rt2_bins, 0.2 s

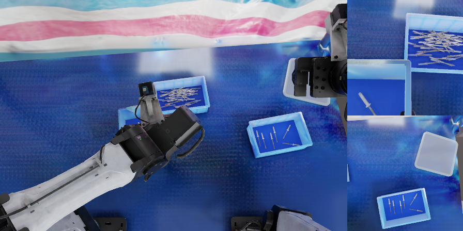R 277 -272 312, 47 -1 -88, 1 -100 1, 95. L 251 49 129, 61 4 -79, 16 -98 8, 3. Camera 1 1 851, 35 1 -94, 0 -100 -1

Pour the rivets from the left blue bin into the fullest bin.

0 128 128 128 128 128 128 0 125 101 130 119 138 98 255
